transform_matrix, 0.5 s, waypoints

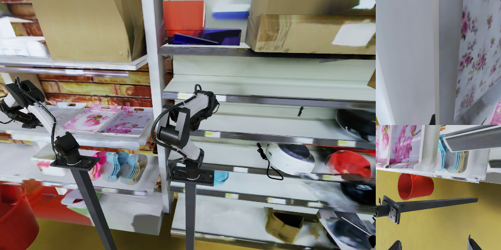R 162 -228 388, 34 70 -63, 14 -70 -70, 56. L 241 725 250, 64 1 -76, 76 4 64, 3. Camera -628 -389 855, 85 14 -50, 16 -99 0
right matrix: 0.930 0.144 0.338 0.162 -0.148 -0.695 0.703 -0.228 0.336 -0.704 -0.626 0.388; gripper: 0.056
left matrix: -0.032 0.764 0.645 0.241 0.999 0.036 0.007 0.725 -0.018 0.645 -0.764 0.250; gripper: 0.003

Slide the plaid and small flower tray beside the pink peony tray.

right matrix: 0.933 0.135 0.334 0.161 -0.143 -0.713 0.686 -0.231 0.331 -0.688 -0.646 0.385; gripper: 0.057
left matrix: -0.021 0.754 0.657 0.245 1.000 0.027 0.001 0.724 -0.017 0.657 -0.754 0.230; gripper: 0.000
